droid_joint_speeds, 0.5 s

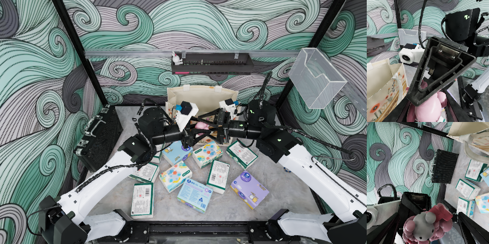R joints 33 74 72 -15 -39 69, 267 -7 390, 30 93 -21, 11 -26 -96, 93. L joints -36 71 65 0 36 -1, 253 -8 398, 28 -96 -8, -95 -29 10, 47. Camera -125 66 880, 64 0 -77, 0 -100 0

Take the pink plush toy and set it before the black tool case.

[-0.03, -0.05, -0.03, -0.03, -0.04, -0.01, 0.00, 0.17, -0.12, -0.05, -0.15, 0.14, 0.07, 0.55]
